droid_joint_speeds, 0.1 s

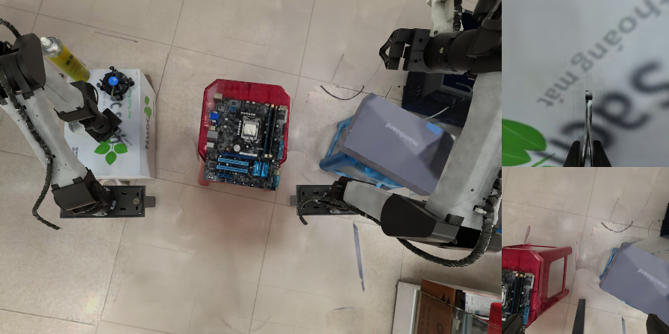R joints -13 78 98 -84 -7 -10, 275 -355 309, 46 2 -89, -1 -100 -3, 93. L joints 17 147 47 9 2 -30, 244 381 -223, -1 -3 -100, 74 -68 2, 11. Camera -5 -12 808, 12 -8 -99, -1 -100 8

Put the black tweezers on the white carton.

[0.00, 0.00, 0.00, 0.00, 0.00, 0.00, 0.00, 0.01, 0.01, 0.02, -0.02, 0.01, 0.04, 1.00]
